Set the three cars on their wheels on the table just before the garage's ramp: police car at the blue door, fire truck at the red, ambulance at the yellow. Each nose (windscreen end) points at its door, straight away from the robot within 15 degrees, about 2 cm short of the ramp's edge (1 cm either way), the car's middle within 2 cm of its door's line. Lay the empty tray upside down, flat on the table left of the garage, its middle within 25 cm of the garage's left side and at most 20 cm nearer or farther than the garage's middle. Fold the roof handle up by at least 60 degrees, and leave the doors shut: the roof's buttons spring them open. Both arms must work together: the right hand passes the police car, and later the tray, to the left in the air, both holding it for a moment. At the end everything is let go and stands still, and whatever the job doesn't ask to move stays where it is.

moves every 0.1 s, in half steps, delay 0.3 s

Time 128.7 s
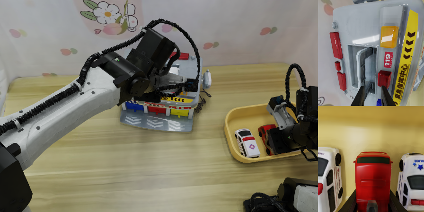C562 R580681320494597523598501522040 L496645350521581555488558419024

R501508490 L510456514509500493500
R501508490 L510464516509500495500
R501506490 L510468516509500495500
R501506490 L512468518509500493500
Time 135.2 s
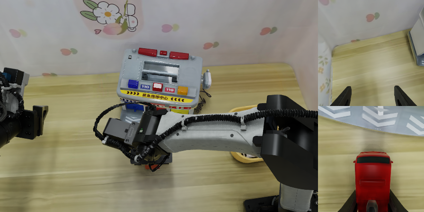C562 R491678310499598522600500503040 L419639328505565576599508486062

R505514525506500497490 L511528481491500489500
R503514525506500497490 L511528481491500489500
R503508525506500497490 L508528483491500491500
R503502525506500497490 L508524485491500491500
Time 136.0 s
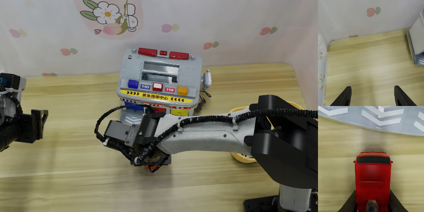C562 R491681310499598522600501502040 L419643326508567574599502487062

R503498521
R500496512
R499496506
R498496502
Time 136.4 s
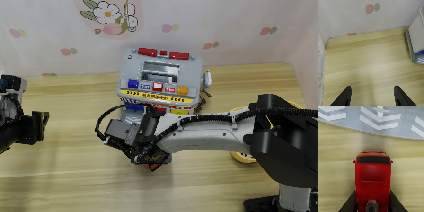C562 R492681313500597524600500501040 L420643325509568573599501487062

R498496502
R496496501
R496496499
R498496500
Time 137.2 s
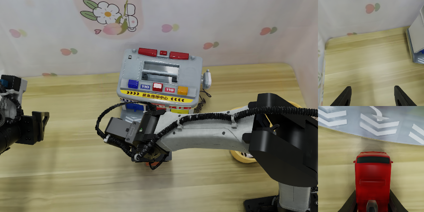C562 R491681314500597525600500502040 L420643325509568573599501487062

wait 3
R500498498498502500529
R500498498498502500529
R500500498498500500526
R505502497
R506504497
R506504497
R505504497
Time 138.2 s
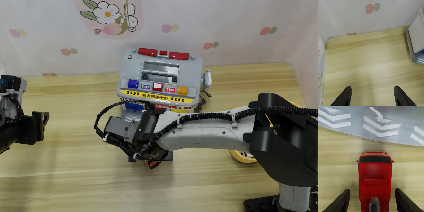C562 R491680314500597525600500502068 L420643325509568573599501487062

R505504497
R505504497
R503478492
R504454488
R507416477
R507382465
R534388471503498510500
R562412472502496512500
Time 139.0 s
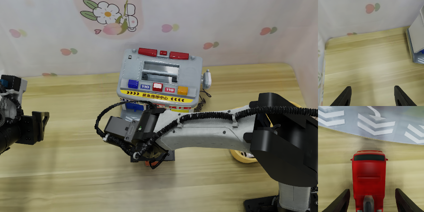C562 R493679313503597524600497502068 L420643325509568573599501487062

R584444479501496510500
R595474487497494504500
R589486496497492506500
R589490502499492508500
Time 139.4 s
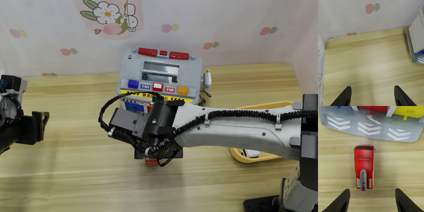C562 R500664310497597525600502503068 L420643325509568573599501487062

R555488500501492510500
R544486502502490512500
R550488503502488514500
R570492504502488514500
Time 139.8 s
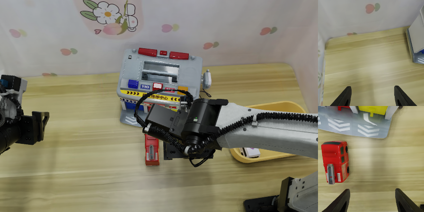C562 R516663309498597523600501503068 L420643325509568573599501487062

R542488506504490515500
R538486505504488515500
R548492505502486512500
R572494504502488512500
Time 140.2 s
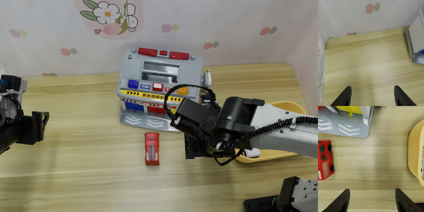C562 R527662310496598522600503504068 L420643325509568573599501487062

R546490502504488513500
R547492498503484510500
R555498498499484508500
R577500499499486508500
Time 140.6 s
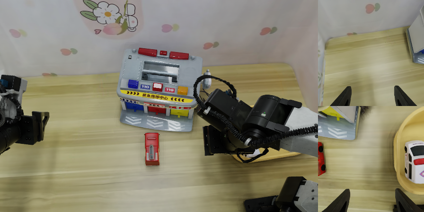C562 R537661311491597523600508505068 L420643325509568573599501487062

R553496495501484508500
R550498491501480508500
R549500493499478508500
R559500494499482508500
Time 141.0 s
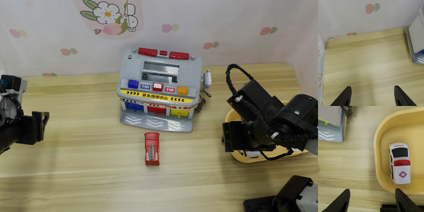C562 R550660313487596523599512505068 L420643325509568573599501487062

R547498495501480508500
R525512493503476508500
R511522495503476506500
R502526498503480506500
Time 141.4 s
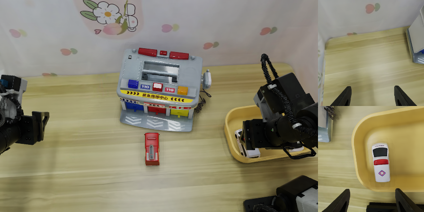C562 R560659314486597522599513506068 L420643325509568573599501487062

R499518508507484507500
R498514512509488507500
R496514516509490507500
R495512522511490508500
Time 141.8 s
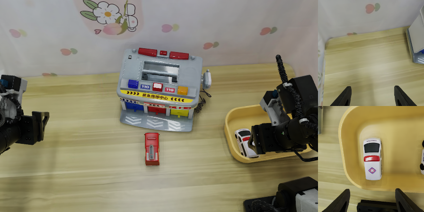C562 R564663311484597517598514511068 L420643325509568573599501487062

R494512525513490508500
R494510527513492508500
R492506525513492508500
R488502525513494508500
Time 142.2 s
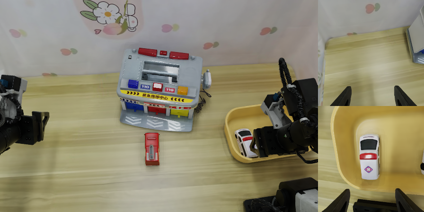C562 R566665311484597516598515513068 L420643325509568573599501487062

R487500522513494508500
R487500522513494506500
R489500521513496506500
R489500523513496506500
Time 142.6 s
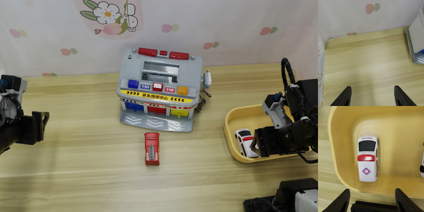C562 R566666311483597516598515514068 L420643325509568573599501487062

R489498519511496506500
R492496517510496503500
R494498511506498503500
R497498504
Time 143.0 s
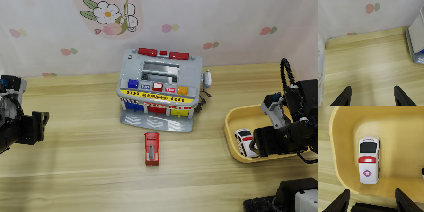C562 R565667312481596518597517515068 L420643325509568573599501487062

hold
hold
hold
R495524503
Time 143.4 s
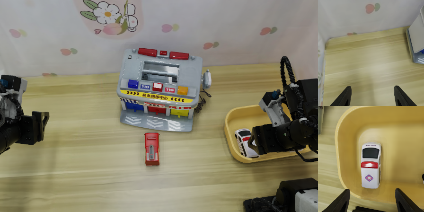C562 R565666314479596520597517517068 L420643325509568573599501487062

R489548509
R486562512498500500500
R485556520
R488542525
R490532525506504499500
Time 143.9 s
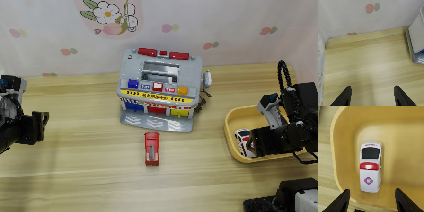C562 R564671313479596519597518518068 L420643325509568573599501487062

R493526521506504499500
R494524517
R498516514502506498500
R500514512501506496500
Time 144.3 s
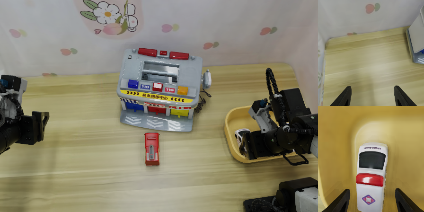C562 R562679315478596518596518519068 L420643325509568573599501487062

R501516510501506496500
R501520506499504496500
R501520504499504496500
R504514503499504496500
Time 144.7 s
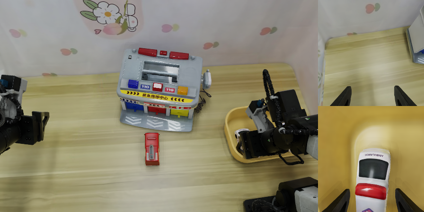C562 R561681316478596519596519519068 L420643325509568573599501487062

R504508501499504496500
R504506499499504496500
R504506499497504495500
R508506499500504486487
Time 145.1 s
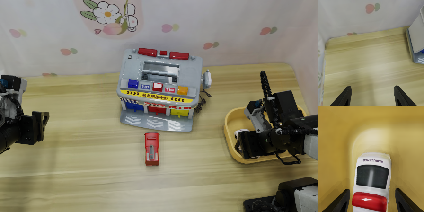C562 R560683317477595520596519519068 L420643325509568573599501487062

R510506499501504476487
R514502502506504471484
R520502505507508467490
R522500505506510473495
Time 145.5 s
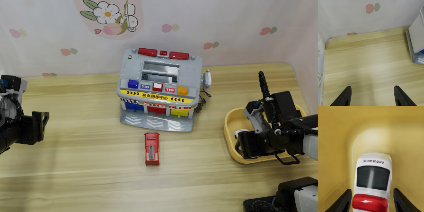C562 R560684317480596519597515521056 L420643325509568573599501487062

R520498505504510482500
R517496506504508488460
R514496504501506492460
R514496504501506492460
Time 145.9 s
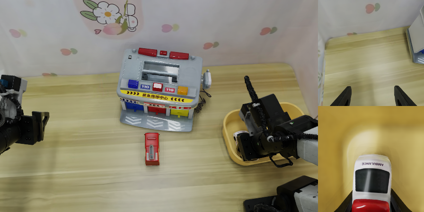C562 R560684316492597522598504521046 L420643325509568573599501487062

R514496504501504492460
R512496504501504492460
R512496504501502494490
R508498501
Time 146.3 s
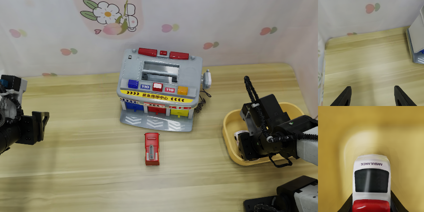C562 R561684317492597522598503519041 L420643325509568573599501487062

R504498501
hold
hold
hold
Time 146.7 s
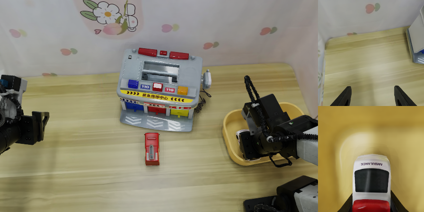C562 R562684317495597524598500518041 L420643325509568573599501487062

hold
R496498499
R496498499
R496498499
R496498501
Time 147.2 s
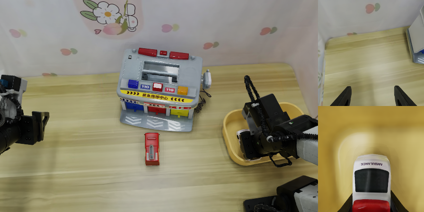C562 R562684317496597524598500518041 L420643325509568573599501487062

R496498501
R496498501
R496498501
R496498501
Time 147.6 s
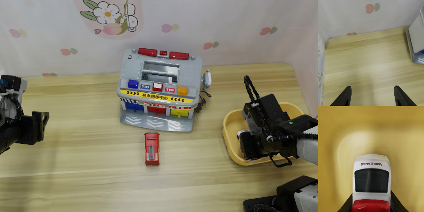C562 R563684317496597523598500518041 L420643325509568573599501487062

R495474507
R496448514
R496412518
R498390512
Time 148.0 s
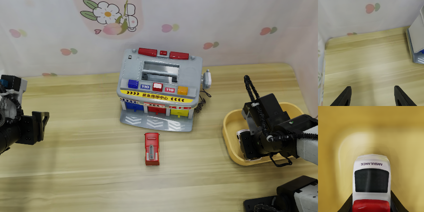C562 R562683317496597523598500519041 L420643325509568573599501487062

R467402489496504499490
R438424467492508497490
R420470450488512496490
R428500453489522492490
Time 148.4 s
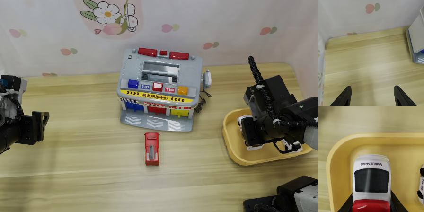C562 R559666324494596528598501518041 L420643325509568573599501487062

R440518465493532491490
R460512480499530492490
R453506489505530495490
R445504492506528497490
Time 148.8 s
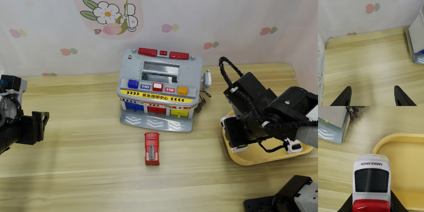C562 R543663316493598521598502521041 L420643325509568573599501487062

R429508488506524497490
R445508492506522497490
R442508496508524499490
R434506497510524499490
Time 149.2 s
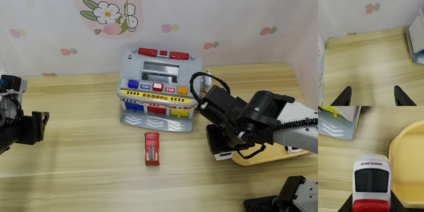C562 R533664312497598520599500514041 L420643325509568573599501487062

R420508493510522499490
R436508495510520499490
R439518500510520501490
R435526501510522501490
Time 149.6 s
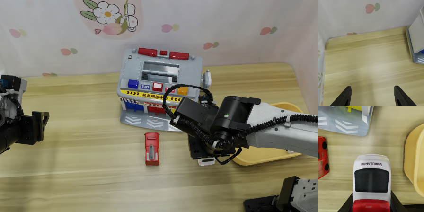C562 R522665309499598519600499509041 L420643325509568573599501487062

R433530503510518501490
R450544511510514501490
R471548520510512503490
R486552524510510501490
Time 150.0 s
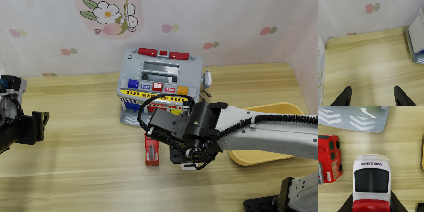C562 R514668307501598519600498503041 L420643325509568573599501487062

R493546521510508499490
R504548517508506497490
R510546516509506495490
R514546516509506495490
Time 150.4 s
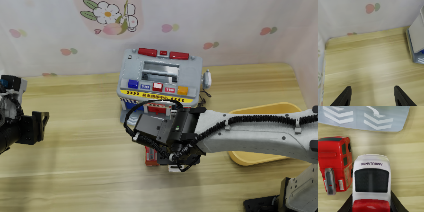C562 R507673308499598520600501500041 L420643325509568573599501487062

R514540516507506495490
R516538516507506495490
R514538514507506495490
R516540512507504493490
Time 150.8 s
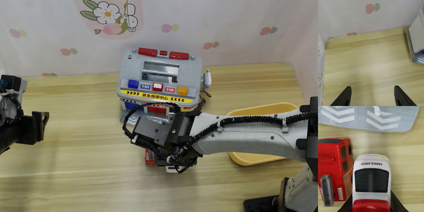C562 R506677309499598520600501500041 L420643325509568573599501487062

R517542510507504493490
R519536511507504493490
R519528511507504493490
R519524511507504493490
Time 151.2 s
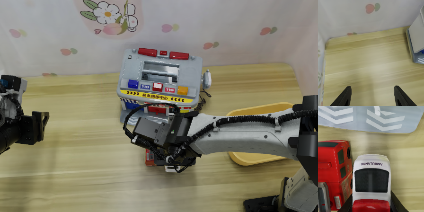C562 R506680309499598520600501499041 L420643325509568573599501487062

R519522509507504493490
R521522509507504493490
R521522509505504493490
R519518509505504493490
